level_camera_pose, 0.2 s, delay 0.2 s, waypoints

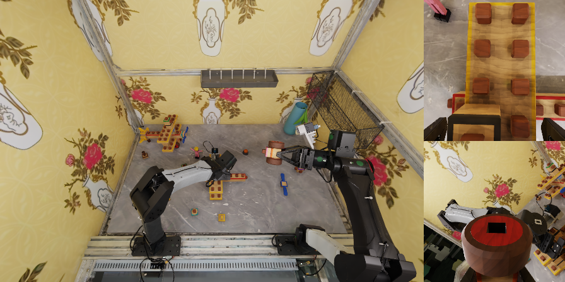R 224 488 353, -98 6 21, 19 68 71, 31. L 2 782 450, -3 87 50, 100 2 2, 88. Camera 882, -1 76 65, 100 2 0
R556622338402506521519568571031 L501696363497587550600502502088

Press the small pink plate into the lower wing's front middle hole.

R556622338402505521519567571000 L502699364499587549600501501088
